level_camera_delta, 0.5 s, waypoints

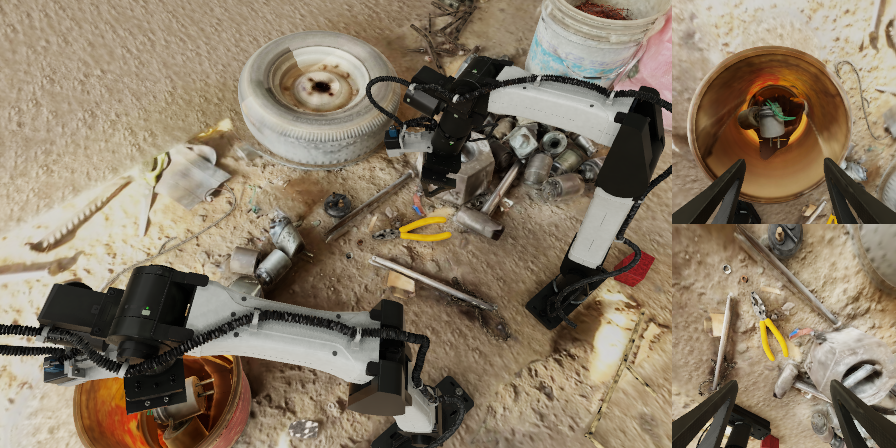R 196 718 571, -12 99 2, 17 0 98, 94. L -249 620 157, -33 94 3, -24 -12 96, 79. Camera 895, 0 85 53, 100 0 0

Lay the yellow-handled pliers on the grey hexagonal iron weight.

R465566456499463486500 L500500500500500500501
